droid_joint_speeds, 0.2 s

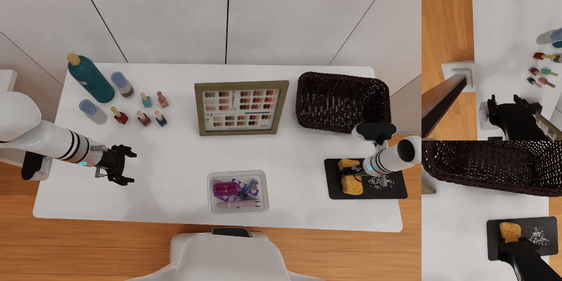R joints 23 78 -113 -65 62 72 6, 304 -422 20, 2 -4 -100, 2 -100 4, 39. L joints -111 -44 51 -104 173 34 114, 275 243 204, 0 -26 -97, 100 2 0, 61. Camera 145 4 850, 31 4 -95, 3 -100 -3

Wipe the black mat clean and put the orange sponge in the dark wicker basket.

[-0.01, 0.07, -0.03, -0.15, -0.04, 0.02, 0.10, 1.00, 0.00, 0.00, 0.00, 0.00, 0.00, 0.00, 0.00, 0.00]
